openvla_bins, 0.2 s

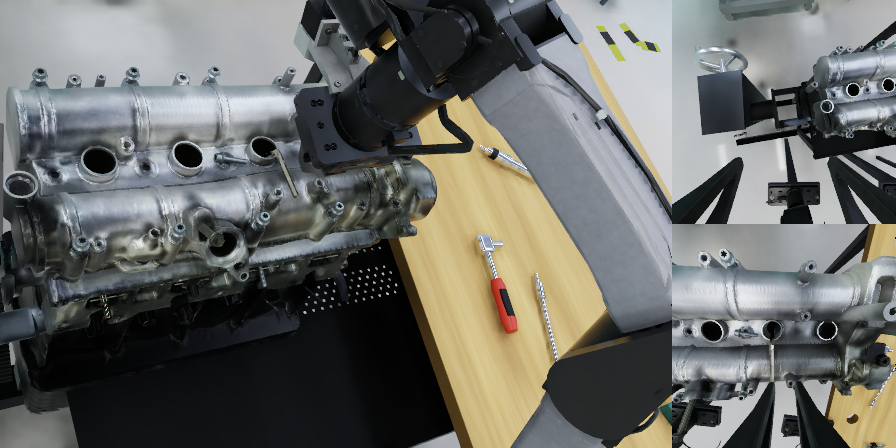R -15 -63 662, -43 26 86, 85 -18 49, 23. L -279 -20 431, -42 6 90, 91 -1 42, 92. Camera 740, 38 -49 -78

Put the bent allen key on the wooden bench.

124 128 128 128 128 127 62 128 128 128 128 128 128 255
